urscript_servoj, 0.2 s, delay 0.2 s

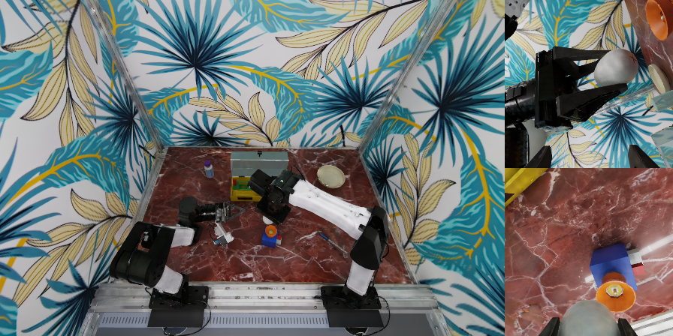R joints 53 105 99 -77 4 87, 237 -18 168, 11 6 -99, -57 -82 -11, 44. L joints -12 87 21 75 73 110, 243 82 203, 7 -100 4, 47 0 -88, 58. Camera -106 55 889, 62 -1 -78, 0 -100 1
servoj([0.9207, 1.8328, 1.7262, -1.3385, 0.0708, 1.5220]) # right
rq_move(135) # right
servoj([-0.2116, 1.5244, 0.3685, 1.3075, 1.2803, 1.9271]) # left
rq_move(95) # left

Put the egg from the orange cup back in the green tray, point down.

servoj([0.7691, 1.8308, 1.8031, -1.3279, -0.3567, 1.3946]) # right
rq_move(144) # right
rq_move(94) # left
